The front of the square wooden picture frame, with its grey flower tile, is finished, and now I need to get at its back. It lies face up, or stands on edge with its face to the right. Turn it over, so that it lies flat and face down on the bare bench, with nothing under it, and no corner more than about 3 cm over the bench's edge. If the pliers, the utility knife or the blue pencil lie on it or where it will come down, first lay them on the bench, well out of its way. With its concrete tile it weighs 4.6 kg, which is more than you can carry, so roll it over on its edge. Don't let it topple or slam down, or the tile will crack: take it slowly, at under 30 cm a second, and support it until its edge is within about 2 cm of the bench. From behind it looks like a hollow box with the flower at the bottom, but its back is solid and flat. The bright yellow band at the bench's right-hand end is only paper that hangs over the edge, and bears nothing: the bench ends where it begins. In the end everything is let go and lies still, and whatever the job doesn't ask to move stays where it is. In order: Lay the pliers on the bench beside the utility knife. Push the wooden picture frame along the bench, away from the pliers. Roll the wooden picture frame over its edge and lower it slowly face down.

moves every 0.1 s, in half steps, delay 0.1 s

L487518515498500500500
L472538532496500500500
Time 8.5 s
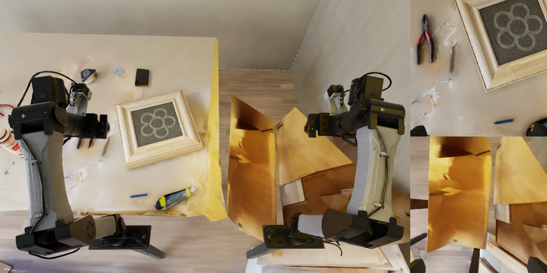C559 R590660351498590544600503499092 L413657349501588548600499498092

L461556547494500500494
L454562557496502500494
L458554559498504500500
L460550561
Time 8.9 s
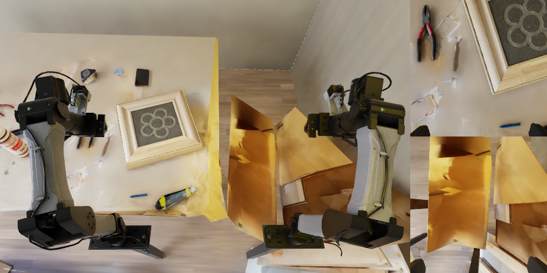C559 R590660351498590544600503499092 L407667354500591542600499501087

L460550563502506500500
L460554561500506500500
L458556563500504500492
L458558561500504500492
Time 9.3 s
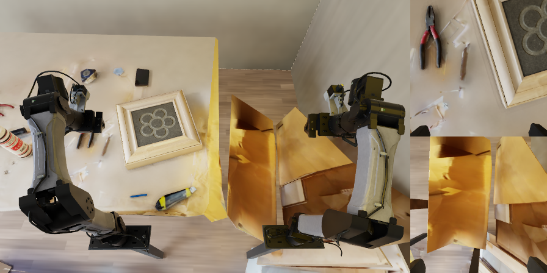C559 R590660351498590544600503499092 L400676363500592540600500502085

L458558561500504500500
L456558559500504500500
L456560561500504498500
L456556561500504500500
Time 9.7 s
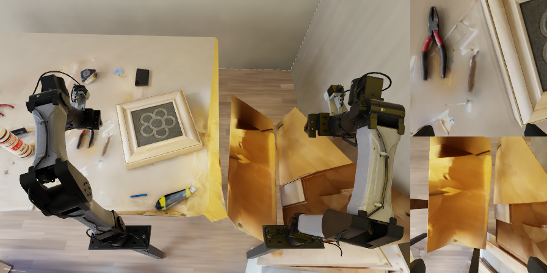C559 R590660351498590544600503499092 L394685370499593537600500502080

L454552563500504500493
L452542567502506502492
L451536569504504502500
L450540565
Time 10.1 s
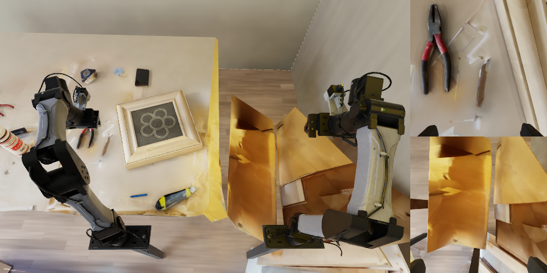C559 R590660351498590544600503499092 L387698379500595531600499502072

L450544563502504502500
L450546561500504502500
L448548564500504502493
L448548560498502502493
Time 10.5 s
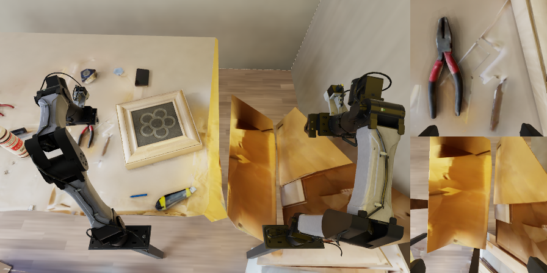C559 R590660351498590544600503499092 L380707388500596529600499502071

L450548556
L463532539
L468530528496502502500
L470524526
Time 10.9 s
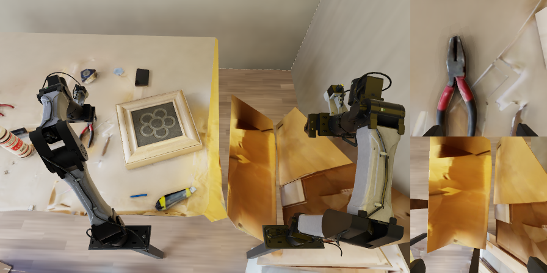C559 R590660351498590544600503499092 L374715396501596528600499503066

L470526528
L475530514492502501500
L478528507492502499500
L486518499492502499500
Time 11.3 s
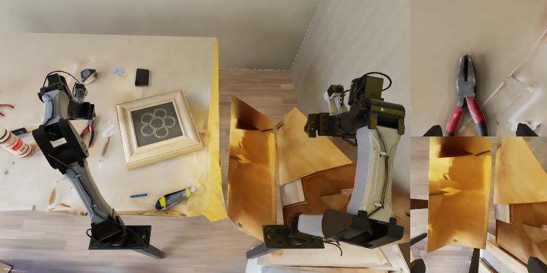C559 R590660351498590544600503499092 L370718402499595530600500502066

L489516493490502499495
L491516493490502499495
L490520495490502499500
L491524493490502497500
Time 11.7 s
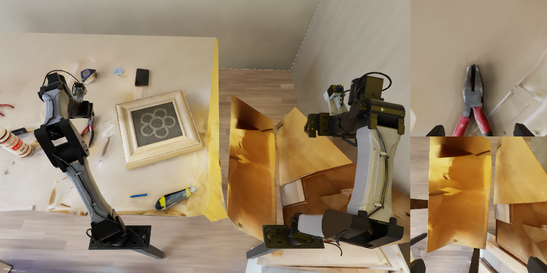C559 R590660351498590544600503499092 L368720404498595531600501502061

L491526491488502497500
L491520491490502497500
L493516486490502497500
L497512484490502497500
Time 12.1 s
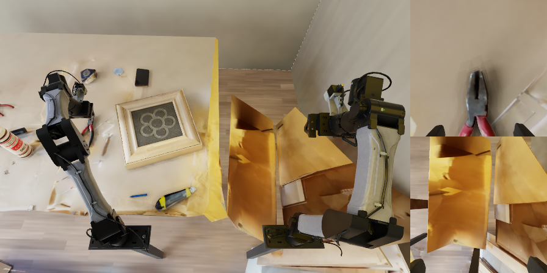C559 R590660351498590544600503499092 L367722406499595530600501502061

L499510482490502497500
L499510484492502497500
L499512482492502497500
L499512484492502499500
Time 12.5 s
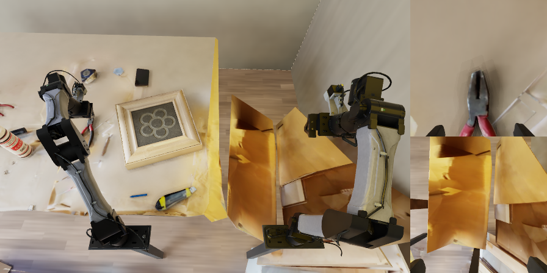C559 R590660351498590544600503499092 L366722405499596529600501502061

L499510486492500499500
L501508490494500498500
L502504494
hold
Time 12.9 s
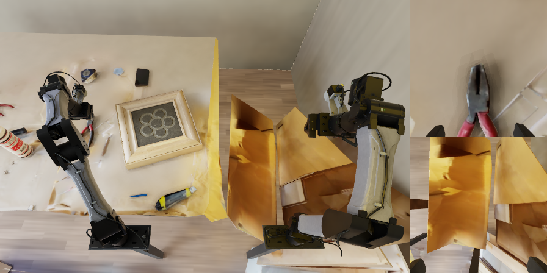C559 R590660351498590544600503499092 L366723404500597526600500502061

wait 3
L498518498
L496532496500502500500
L498538496
L494538504
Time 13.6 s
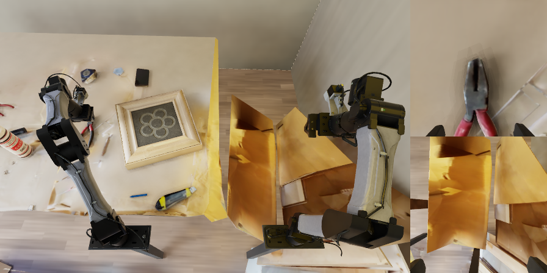C559 R590660351498590544600503499092 L367726402501597523600498502061

L495534514506502504500
L495536516506502504500
L497536514
L497530514
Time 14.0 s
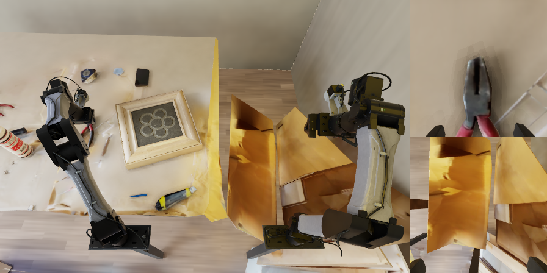C559 R590660351498590544600503499092 L366729402501597523600499501061

L499532514
L499532514
L501536514
L501534512
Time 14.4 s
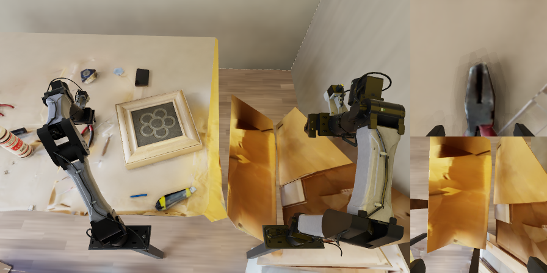C559 R590660351498590544600503499092 L366731403501597524600499501061

L503528510
L503522510
L503518510
L503516510
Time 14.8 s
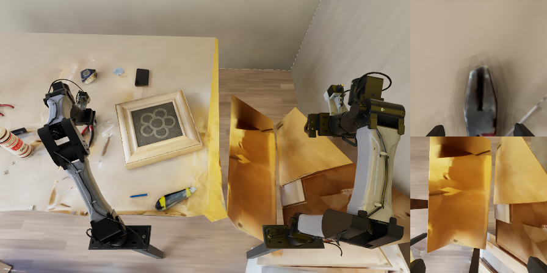C559 R590660351498590544600503499092 L366733403501597524600499501061

L503516510
L503516510
L502516506502500500460
L502512504500500500460
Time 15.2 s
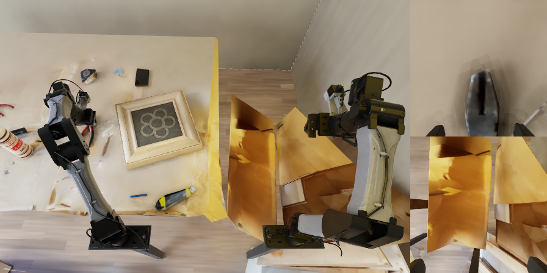C559 R590660351498590544600503499092 L365734404500597525600499501052

L500506502500500500460
L500502502500500500474
L500502502500500500475
L500502502500500500475
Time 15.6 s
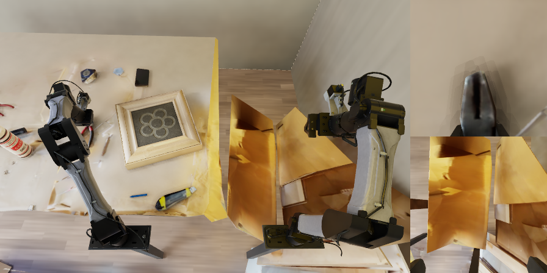C559 R590660351498590544600503499092 L365735403501597525600499501027

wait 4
L500474502
L500446502
L508406497502502500490
L517366489502506500490
L554350464500516500490
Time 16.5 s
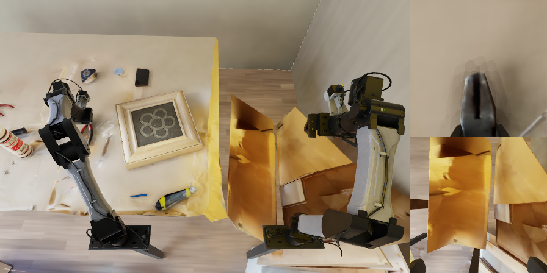C559 R590660351498590544600503499092 L365734405500597525600500501027

L552370464500516500490
L579370447500526500490
L588380444504530502490
L598394435506532502490
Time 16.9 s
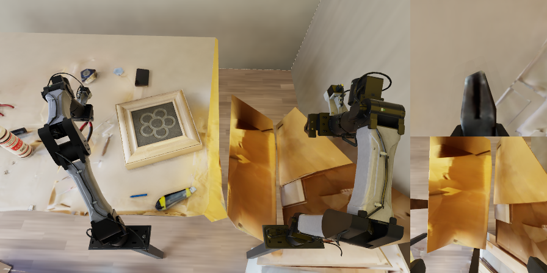C559 R590660351498590544600503499092 L371724401503598522600499493027

L597398445510534501490
L564410474516526503490
L561416482518526501490
L567422475518528501490
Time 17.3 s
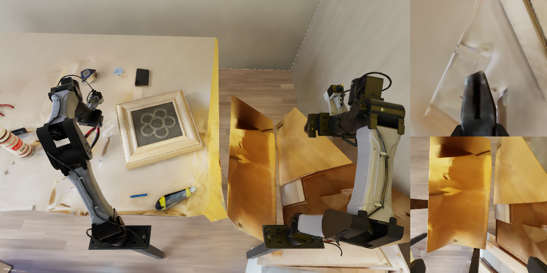C559 R590660351498590544600503499092 L384719392506598517598497479027

L584422460516532499490
L570420473518526499490
L571418477520526499490
L570422473520526499490
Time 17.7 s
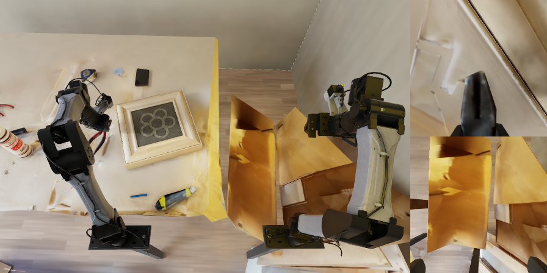C559 R590660351498590544600503499092 L394718386509598516594497467027

L583428458516530499490
L570428469516526497490
L572430471516526497490
L572434467516526497490
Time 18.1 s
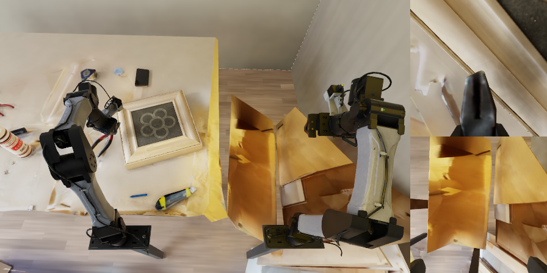C559 R590660351498590544600503499092 L403715381510598516590498456027

L585438452514530497490
L572438465514524497490
L572438465514524495490
L572444465514524495490
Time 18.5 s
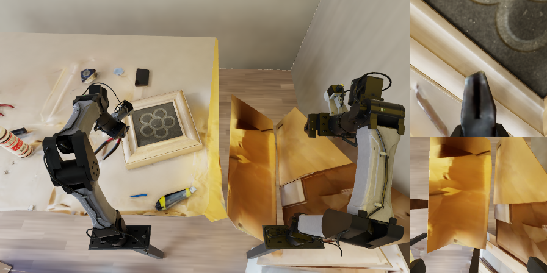C559 R590660351498590544600503499092 L414714377512598515583498445027

L585448452512528495490
L570448461512522495490
L570448465514522493490
L572452463514522493490
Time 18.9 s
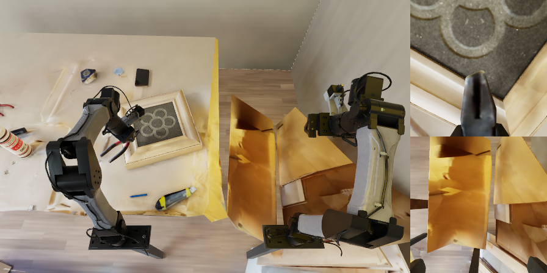C559 R590660351498590544600503499092 L424713372514598514576498435027

L585454454512526493490
L572454463512522493490
L570454465512520493490
L570458463512518493490
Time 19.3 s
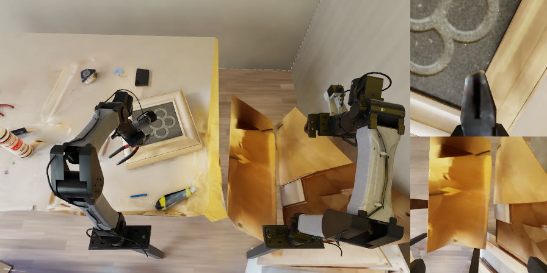C559 R590660351498590544600503499092 L435713367516598512568498427027

L581462456510522493490
L566460464510516493490
L564460466510514493490
L566462466510512493490
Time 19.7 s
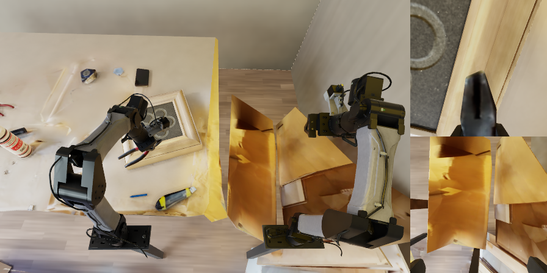C559 R590660351498590544600503499092 L446713362518598510558498418027

L577464459510516493490
L562462466510512493490
L558462466510510493490
L560462466510512493490
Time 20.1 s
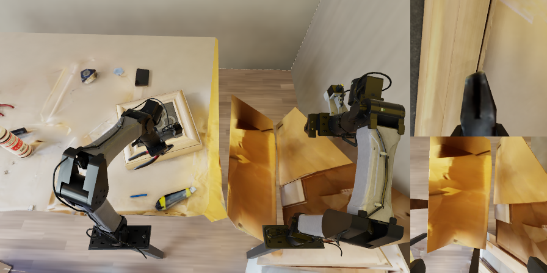C559 R590660351498590544600503499092 L457714358519598508548497413027

L574464461510516493490
L560462466509512491490
L556468468507510491490
L558476466508510493490
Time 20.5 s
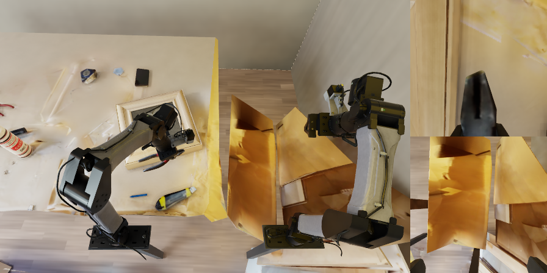C559 R590660351498590544600503499092 L468714353520598507539498408027

L568480463506514494490
L570504461506514494490
L556528470504510494490
L533528482502504496490
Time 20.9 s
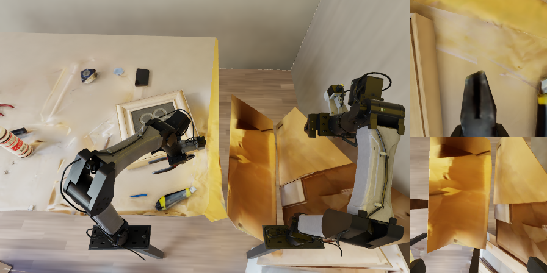C559 R590660351498590544600503499092 L479715348522597506530499404027

L519536489
L514532497506498494490
L510524499506498494490
L508522499506498494490
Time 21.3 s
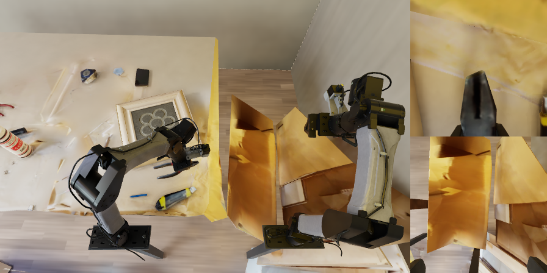C559 R590660351498590544600503499092 L481725346522598504527498404027

L508516503506496494490
L508514501506496494490
L506512500506496494490
L506502500506498496490
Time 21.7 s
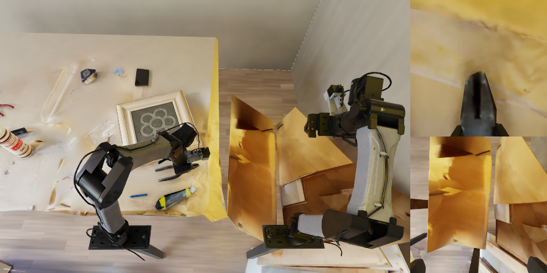C559 R590660351498590544600503499092 L481731346522597505527499404027

L506496500504498496490
L506494500504498496490
L504498498504498496490
L504500496
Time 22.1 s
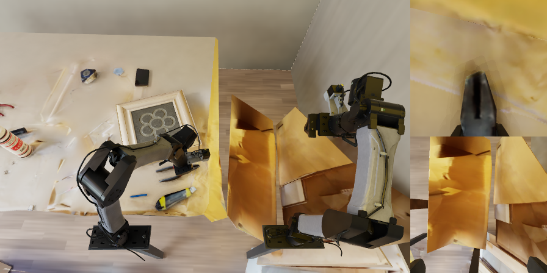C559 R590660351498590544600503499092 L482734347523597506527499404027

L502502496
L504494496
L504494496
L502494496
L504494496
L504494496
L504494496502498496524
L504494496502498496524
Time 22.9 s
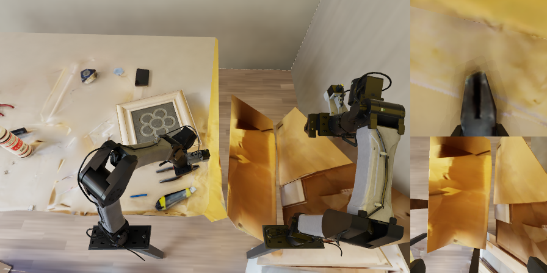C559 R590660351498590544600503499092 L482735347523597506527499404028

L502494496502498496520
L502490496
L502488498
L502488498
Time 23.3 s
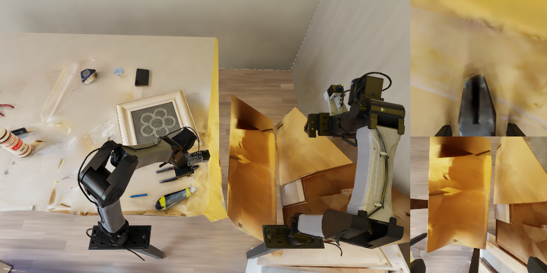C559 R590660351498590544600503499092 L482736346523597507528500404049

L500488498
L500488498
L500490500
L500494498
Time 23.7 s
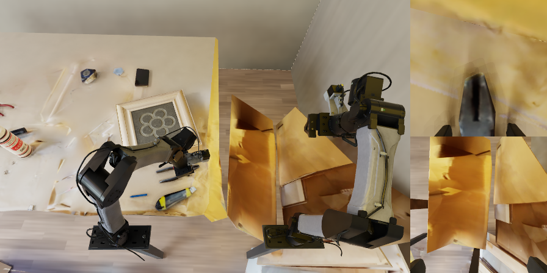C559 R590660351498590544600503499092 L482735347524597508529501404049

hold
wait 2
L500472498
L500444502
L494404500
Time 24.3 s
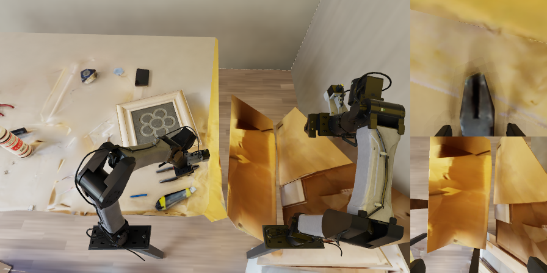C559 R590660351498590544600503499092 L482734346524597508529500404049

L490374503
L460370505494498494500
L428382505485494491500
L405428512481492485489
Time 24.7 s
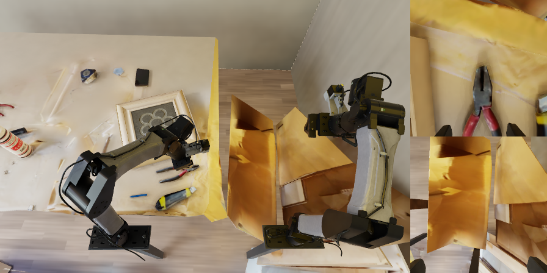C559 R590660351498590544600503499092 L481715349529595511530502405049

L407464512479494481489
L417488514480498477493
L452494505487504481500
L457496509492504476493
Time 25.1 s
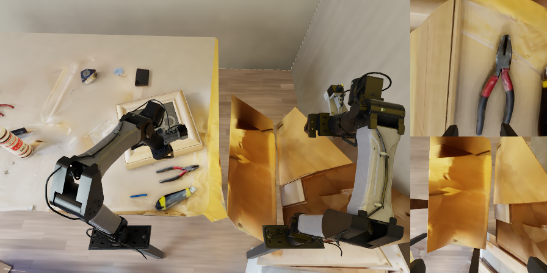C559 R590660351498590544600503499092 L464708354536593507540492409038

L451500513496502472493
L437504518498496468500
L425508519500492468493
L431508517506494466493
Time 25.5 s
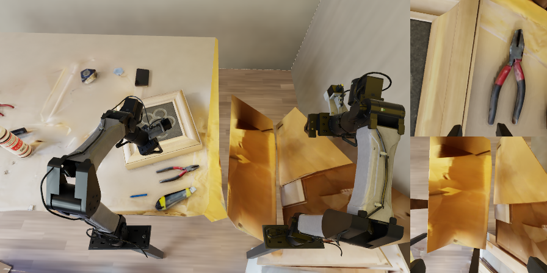C559 R590660351498590544600503499092 L454707357547588509544486411030

L443504518510498467500
L441502518516496467494
L437498520520494467494
L443500518518494469500
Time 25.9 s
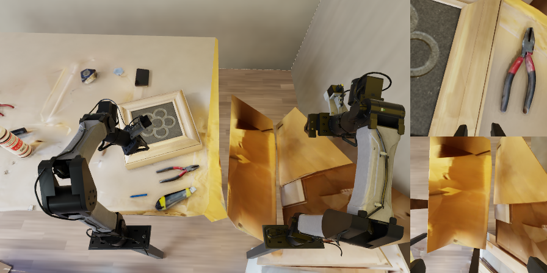C559 R590660351498590544600503499092 L441707359558580517549482415021

L439496518524492470494
L437496516526492470494
L443500514524492474500
L437498512526490476500
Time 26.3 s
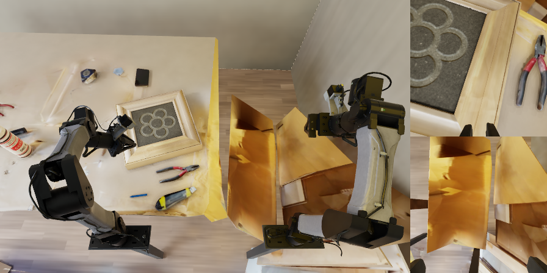C559 R590660351498590544600503499092 L429705361565570531556484418014

L435498510530488476500
L444500508527490478500
L436506508531486480494
L434508508535484480494
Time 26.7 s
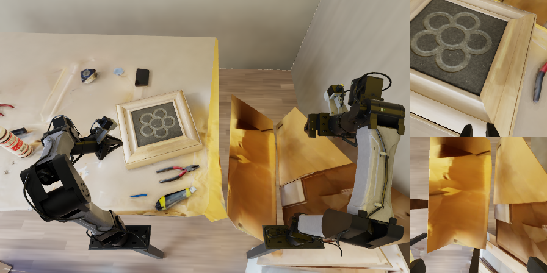C559 R590660351498590544600503499092 L418703362566560546563489423012

L450512507529490482500
L445526512533486482500
L445538516539486481500
L461566515539488479495
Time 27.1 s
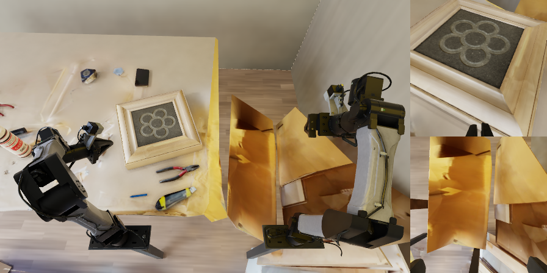C559 R590660351498590544600503499092 L409705362565548559569494428006

L471572518537492481495
L489554519531498486500
L497540518529500488500
L503532514525500490500
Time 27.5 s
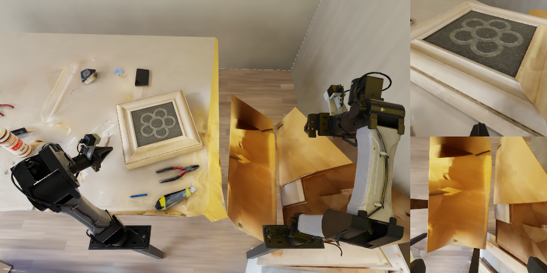C559 R590660351498590544600503499092 L405717363565535567573496431000

L509534507519500489500
L508532505515500489500
L506526506513502491500
L506520504511502491500
